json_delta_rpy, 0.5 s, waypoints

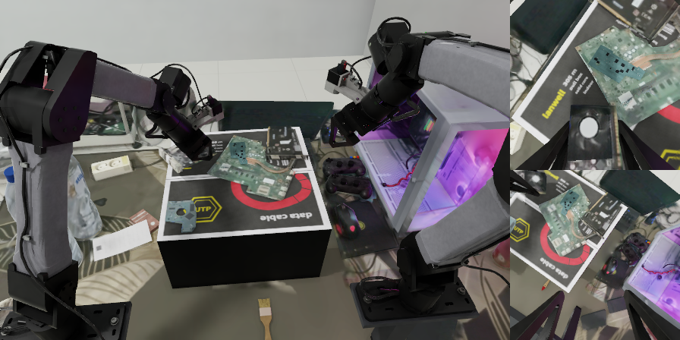R 294 -242 387, 39 26 -88, 57 -82 0, 84. L 427 83 255, 30 -40 -87, -83 -56 -3, 62. Camera -266 8 820, 73 -7 -68, -9 -100 0

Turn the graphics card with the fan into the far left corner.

{"right": {"position": {"x": -0.1, "y": 0.0, "z": 0.0}, "grip": 0.91}, "left": {"position": {"x": 32.3, "y": -7.6, "z": 2.4}, "rotation": {"roll": -4.5, "pitch": -0.6, "yaw": -28.1}, "grip": 0.56}}
